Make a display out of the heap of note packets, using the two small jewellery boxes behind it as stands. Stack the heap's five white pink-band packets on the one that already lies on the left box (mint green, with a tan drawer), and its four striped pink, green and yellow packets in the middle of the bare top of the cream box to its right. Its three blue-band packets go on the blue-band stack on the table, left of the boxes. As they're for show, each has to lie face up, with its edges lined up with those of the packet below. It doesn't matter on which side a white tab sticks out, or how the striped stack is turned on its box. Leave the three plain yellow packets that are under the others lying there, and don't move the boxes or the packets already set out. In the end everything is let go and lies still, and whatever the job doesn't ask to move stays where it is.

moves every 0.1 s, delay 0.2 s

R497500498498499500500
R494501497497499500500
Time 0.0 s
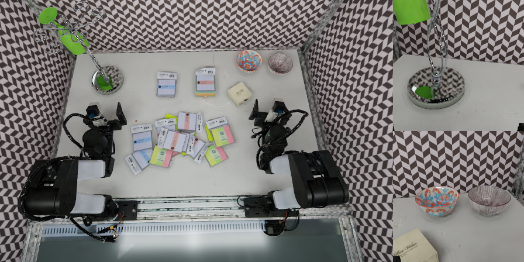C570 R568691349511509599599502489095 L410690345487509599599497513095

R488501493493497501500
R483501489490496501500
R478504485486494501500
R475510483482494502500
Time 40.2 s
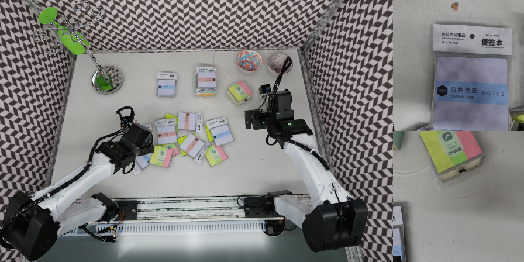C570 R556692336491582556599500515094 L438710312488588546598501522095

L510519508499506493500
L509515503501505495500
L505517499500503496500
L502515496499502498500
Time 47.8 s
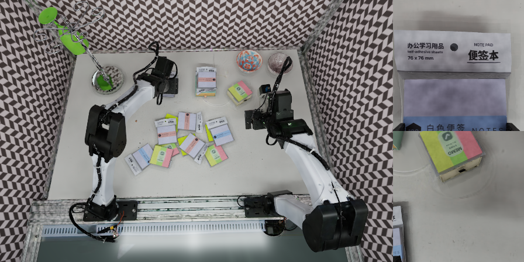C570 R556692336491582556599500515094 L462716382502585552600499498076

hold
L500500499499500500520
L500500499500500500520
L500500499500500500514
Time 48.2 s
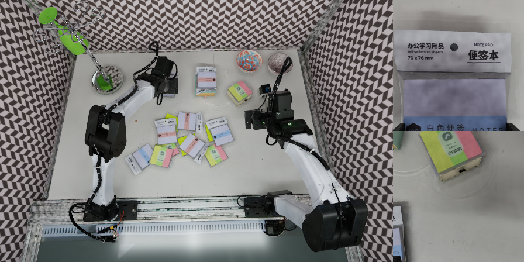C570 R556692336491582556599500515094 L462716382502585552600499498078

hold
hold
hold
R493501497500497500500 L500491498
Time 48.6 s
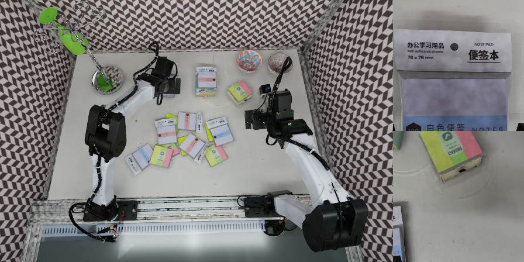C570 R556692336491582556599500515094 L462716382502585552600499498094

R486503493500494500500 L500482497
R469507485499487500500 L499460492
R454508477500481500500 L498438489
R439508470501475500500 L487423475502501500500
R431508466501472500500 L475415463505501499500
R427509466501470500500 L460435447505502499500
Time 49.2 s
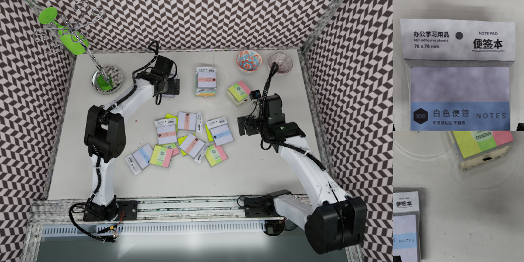C570 R547696330485584552596500527094 L461713380501587549600501497094

R427510466501469500500 L450462439503503500500
R432511468501471500500 L445485439502503500500
R436513469501473500500 L447492443503504500500
R445512473501477500500 L453488448506505499500
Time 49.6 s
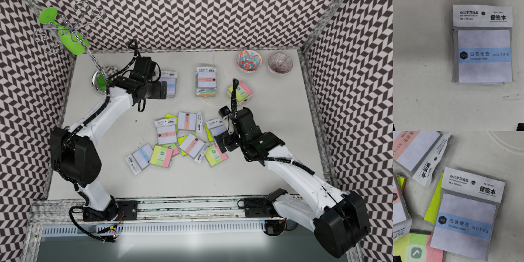C570 R523700318469585543582500557094 L449695362501586551600501496094

R452509477501480500500 L456482451508505498500
R465505485501485501500 L463481460509506498500
R472501490501488501500 L469484465507506499500
R481495497502493502500 L480489476506506499500
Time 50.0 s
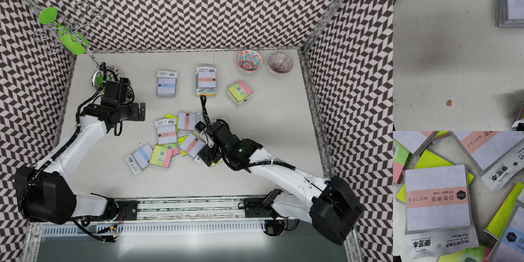C570 R507706308462586533566500575094 L431696341502586551600501495094

R486491500503495503500 L488492483504505499500
R489489501503496503500 L496494491503504499500
R490489502503497503500 L500493497503503499500
R491490501502497502500 L502493499502502499500
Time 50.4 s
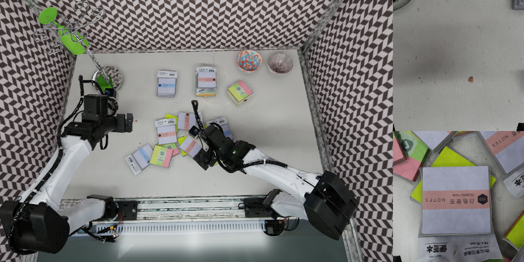C570 R504708306461587531562500579094 L423694332503584554600501493094

R491490501502497502500 L501493500502502499500
R492491501502498502500 L501492500
R496495500 L501493500
R499498499 L501493500
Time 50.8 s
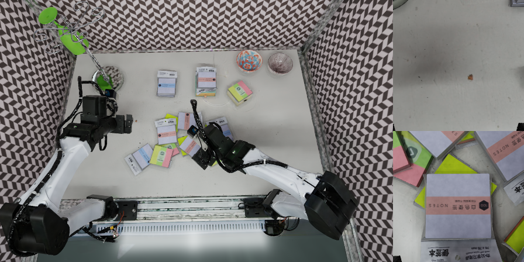C570 R502706307459585531560500580094 L423694332504584554600501491094

L501494500
L500496500
hold
hold
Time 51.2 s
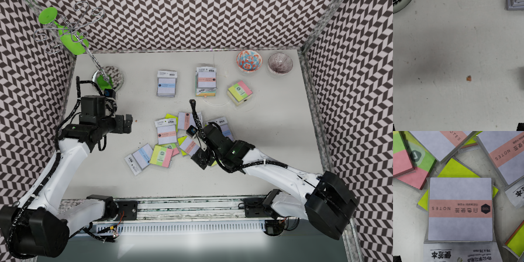C570 R501706307458585531560500580094 L424692332505583556599500490094

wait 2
R495502504
R490504508
R481512515500500501500
R475522520 L500498501
R479530517500500501500 L500498501
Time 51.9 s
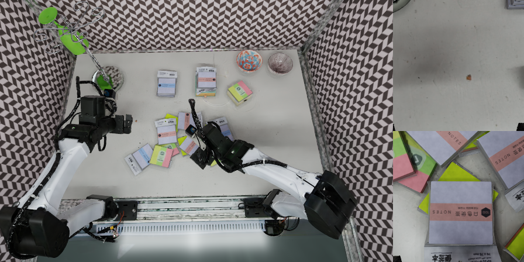C570 R500705308457585532560500580094 L424693332505583555599500490094

R484532513
R490526507
R495525503
R500525499
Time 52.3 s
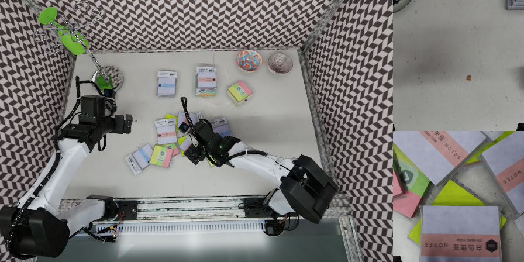C570 R493713312457584532559500581094 L424692332505583555599500490094

R502524498
R503520498
R504517497
R505515496
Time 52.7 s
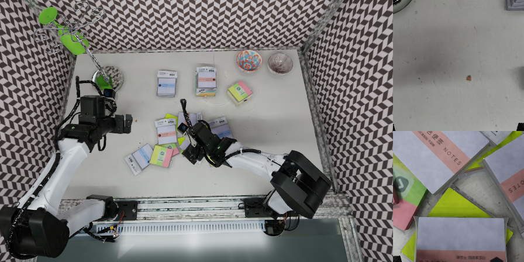C570 R492716314455583533559500581094 L424692332505583555599500490094

R506515496497501498500
R506516495497500498500
R507516495497501498500
R506514495497501497500
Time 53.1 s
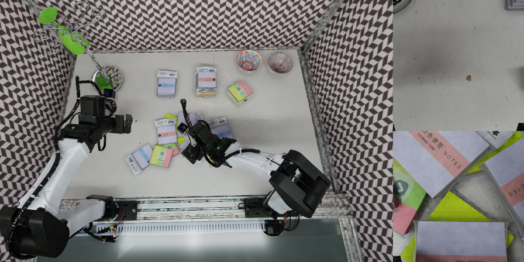C570 R491716314454582534559500581094 L424692332505583555599500490094

R504508498
R501502500
hold
hold
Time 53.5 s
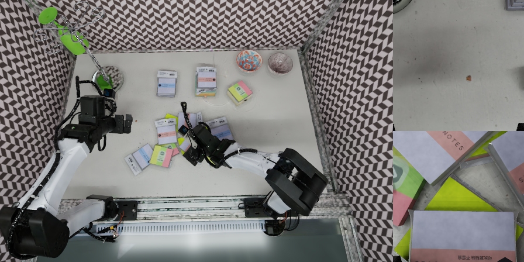C570 R493720312456584532559500581094 L424692332506583555599500490094

R501500501500501500474
R501500501500501500474
R501500501500500500485
R500500500500500500493
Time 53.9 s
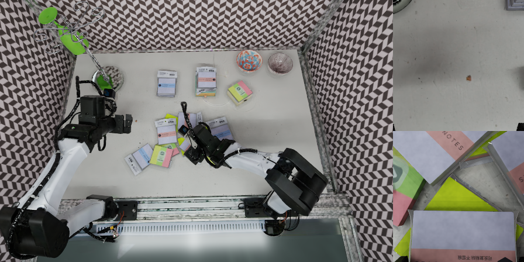C570 R493720312456584532559500581079 L424692332506583555599500490094

R500500500500500500493
R500500500500500500492
R501494500
R500487500
R501472502500501500490
R502457505500502500490
R505444525501512501490
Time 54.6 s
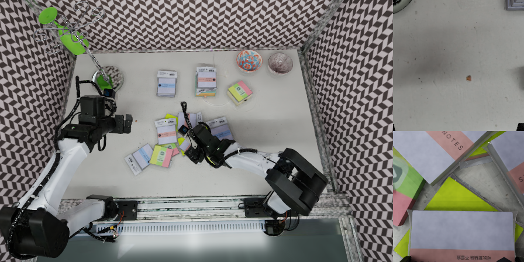C570 R493720312456584532559501581076 L424692332506583555599500490094

R509439544502522502490
R519453562501531501490
R527469568499537499490
R530485570497539497490
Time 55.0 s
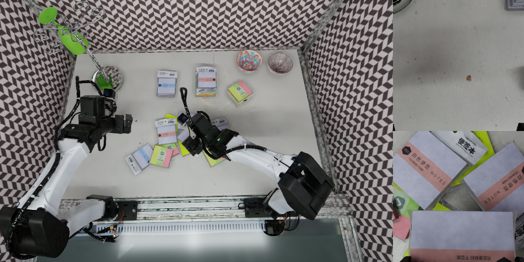C570 R492705321458583537568502573076 L424692332506583555599500490094

R530492570496540496490
R528489567497539497490
R527485564499537498490
R525486552500532498490
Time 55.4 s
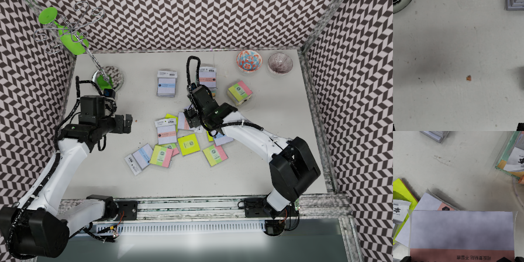C570 R497700341473584547588502547076 L424692332506583555599500490094

R523489542499528498490
R520494527499521497490
R516495518499516497490
R513496508499510497490
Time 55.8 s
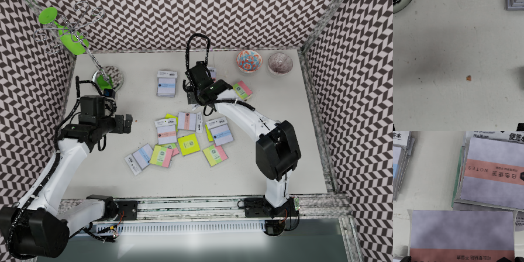C570 R502696362491585553599503513076 L424692332506583556599500490094

R510496505500506498490
R508495504501504498490
R508495504501503498490
R507495504501502498490
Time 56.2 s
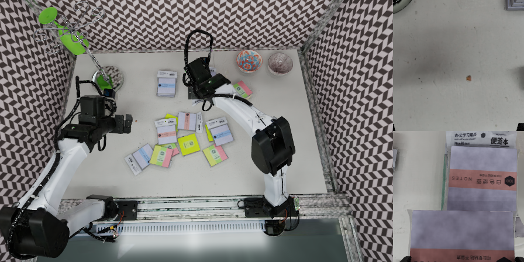C570 R504697365496586551600502504076 L424692332506583556599500490094

R506494505501502498490
R505495505
R503496503
hold
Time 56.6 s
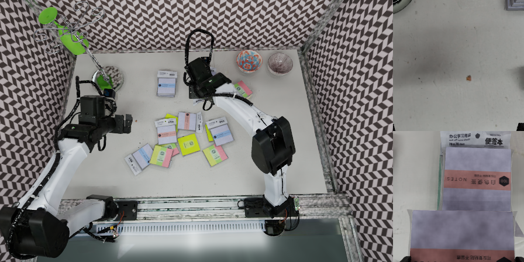C570 R505696365498586552600501503076 L424692332506583556599500490094

hold
hold
hold
hold
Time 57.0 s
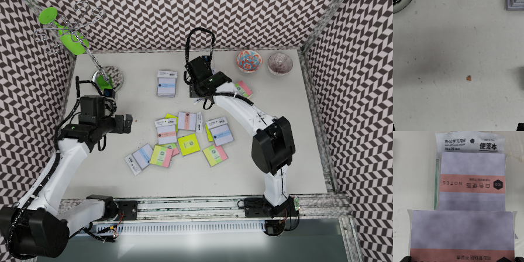C570 R506695366499585552600500502076 L424692332506583556599500490094

R500500508
R502500515
R505501529501501500490
R508503538
R508510539
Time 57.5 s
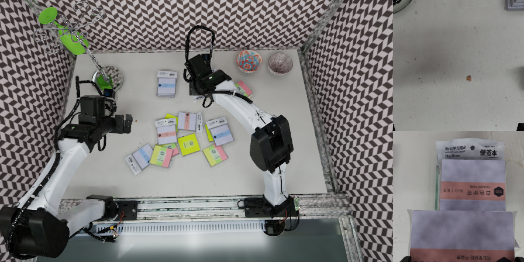C570 R506695369499585553600500501076 L424692332505583556599500490094

R507517535
R503523518497497499490
R498525506497496500490
R495520498498496500490
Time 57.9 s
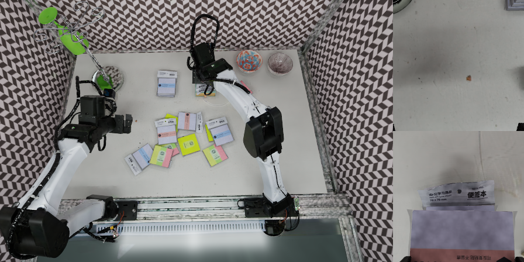C570 R509698383502584554600500496076 L424692332506583556599500490094

R494517498500496501490
R494512499500496501490
R494507499500496501490
R493502500501496502490
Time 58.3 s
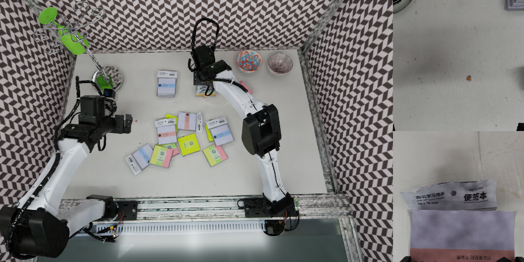C570 R510704383503585553600499497076 L424692332506583556599500490094

R493502499500496502490
R494503498500496501490
R494503497499496501490
R495502497499497501490
